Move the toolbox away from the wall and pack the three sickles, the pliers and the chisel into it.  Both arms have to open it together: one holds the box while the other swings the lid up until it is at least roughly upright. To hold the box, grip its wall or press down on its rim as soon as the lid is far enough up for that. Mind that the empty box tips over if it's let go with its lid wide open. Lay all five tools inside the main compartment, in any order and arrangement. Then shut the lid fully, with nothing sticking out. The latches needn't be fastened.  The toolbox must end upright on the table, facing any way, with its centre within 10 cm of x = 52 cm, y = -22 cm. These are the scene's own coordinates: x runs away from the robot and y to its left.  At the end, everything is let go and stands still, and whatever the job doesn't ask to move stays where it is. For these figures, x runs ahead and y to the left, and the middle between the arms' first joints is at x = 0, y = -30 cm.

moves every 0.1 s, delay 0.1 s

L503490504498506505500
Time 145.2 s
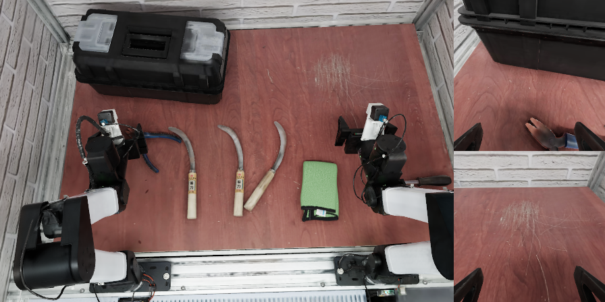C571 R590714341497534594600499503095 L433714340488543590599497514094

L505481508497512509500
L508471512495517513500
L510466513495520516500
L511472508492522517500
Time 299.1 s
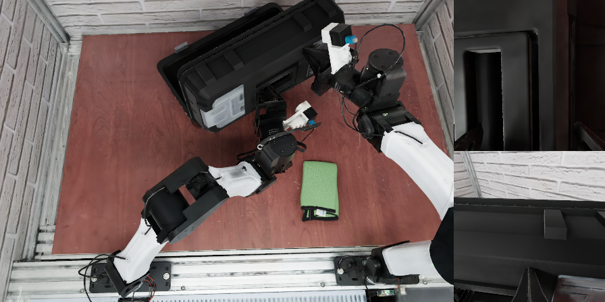C571 R546666362435517574575501566000 L523697352488502599504600499093

L501508509
L500508511
L500508512
L500508512
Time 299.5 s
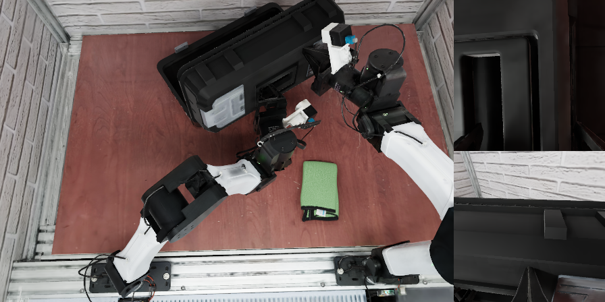C571 R546666362435517574575501566000 L523697353489503599502600498094

L499507510
L499507508
L498507507
L498507506
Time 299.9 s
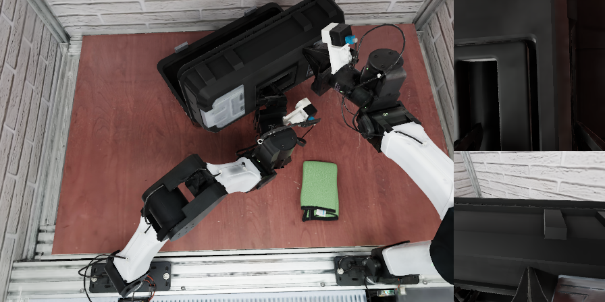C571 R546666362435517574575501566000 L524697354490503599502600497094

L498506506
L498506506
L498506505501499499460
L497506503500499499460
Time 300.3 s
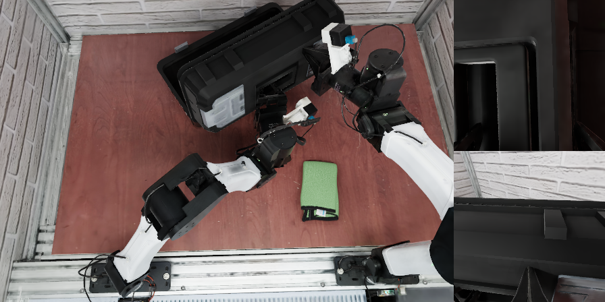C571 R546666362435517574575501566000 L524700355490504599501600496075

L497498502502499498460
L497495501501499499460
L497494501501499499460
L498495501501499499460
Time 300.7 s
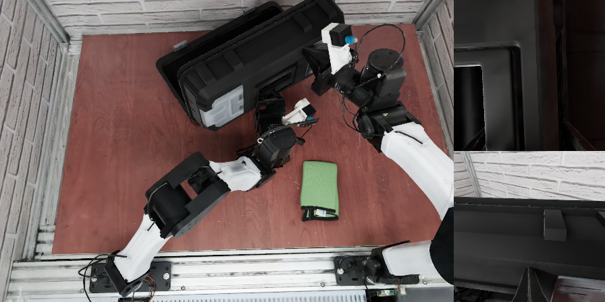C571 R546666362435517574575501566000 L524700356490503599502600497070

L498495500
L498495501
L499495501
L499495501
L499495500
L499495501
L499495500
L499495500
L499495500
L500495499
L500495499
R508498492 L499489503495500495490
R516496484 L498483507488501491490
R527495477 L495480502481501488490
R535490474 L492478497478501486490
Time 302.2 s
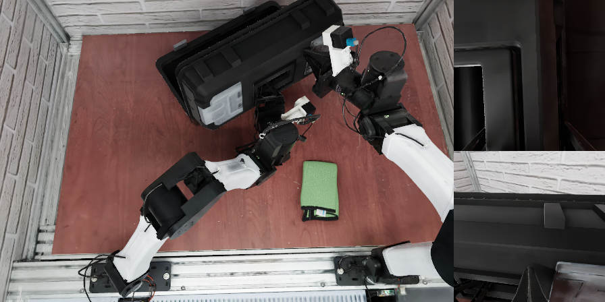C571 R549667360435518574576502566000 L523699357491512599507599489070

R537490475 L490479484477501485490
R536494477 L488480473476500486490
R535500480498497499500 L488481467476499486490
R535503482497496499500 L486482466476498486490
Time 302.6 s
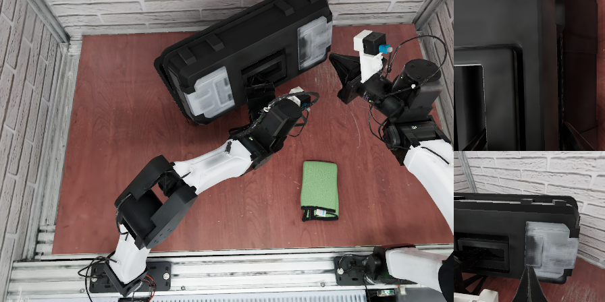C571 R562663355437516576577500563000 L519696354495537593521591465069

R529503484498496500500 L487484470477498486490
R523504485498495500500 L486485475477498486490
R511503487498495500500 L487486482477498485490
R503502489498496500500 L487487487476498485490
